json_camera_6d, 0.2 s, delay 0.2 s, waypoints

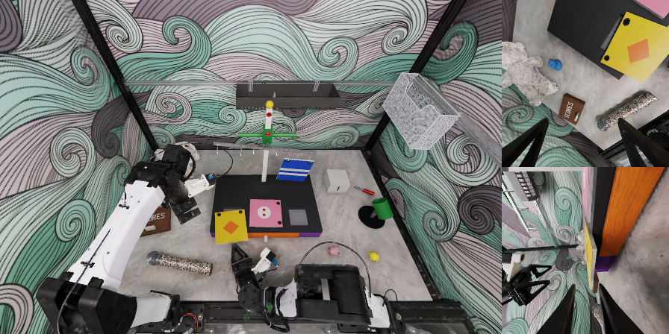R -52 281 702, -39 -65 65, 0 71 70, 35. L -208 113 666, -3 38 92, 52 79 -31, 96. Camera 792, 0 -65 -76
{"right": {"position": [-0.052, 0.281, 0.702], "rotation": [0.922, -0.272, 0.274, 0.001, 0.710, 0.705], "gripper": 0.035}, "left": {"position": [-0.208, 0.113, 0.666], "rotation": [0.853, -0.472, 0.222, 0.521, 0.794, -0.313], "gripper": 0.096}}

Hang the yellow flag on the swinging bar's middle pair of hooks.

{"right": {"position": [-0.058, 0.274, 0.717], "rotation": [0.925, -0.281, 0.257, 0.023, 0.716, 0.698], "gripper": 0.034}, "left": {"position": [-0.208, 0.113, 0.666], "rotation": [0.857, -0.465, 0.224, 0.515, 0.798, -0.313], "gripper": 0.097}}
